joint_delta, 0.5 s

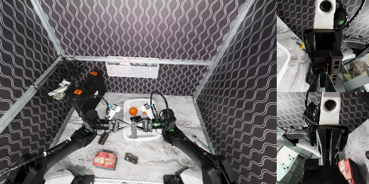R joints 24 73 40 33 -71 51, 222 -34 301, -9 100 1, 62 6 -78, 41. L joints -29 76 41 33 64 -52, 224 8 295, -5 -100 -2, -60 1 80, 10. Camera -74 -43 884, 68 -2 -73, -1 -100 1

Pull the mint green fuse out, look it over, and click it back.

R501497500496488500459 L504511505508479498490
